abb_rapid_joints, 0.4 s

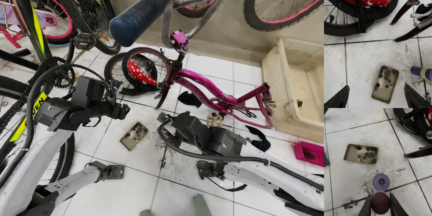R joints 58 69 66 -45 1 0, 179 -24 232, 36 57 -74, 84 -54 0, 25. L joints -23 74 82 -67 2 -2, 283 188 258, 47 -23 -85, -37 -93 5, 82. Camera 54 0 725, 43 -2 -90, -2 -100 1
T_ROB_R: MoveAbsJ [57.6,69.4,66.0,-44.6,0.7,0.4], vmax, fine, tool0;
T_ROB_R: g_MoveTo 24.9;
T_ROB_L: MoveAbsJ [-22.5,74.0,81.6,-66.5,2.4,-1.7], vmax, fine, tool0;
T_ROB_L: g_MoveTo 82.2;

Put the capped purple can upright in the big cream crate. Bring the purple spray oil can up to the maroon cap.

T_ROB_R: g_MoveTo 0.0;
T_ROB_L: MoveAbsJ [-22.1,72.7,83.1,-66.7,0.6,0.5], vmax, fine, tool0;
T_ROB_L: g_MoveTo 82.6;
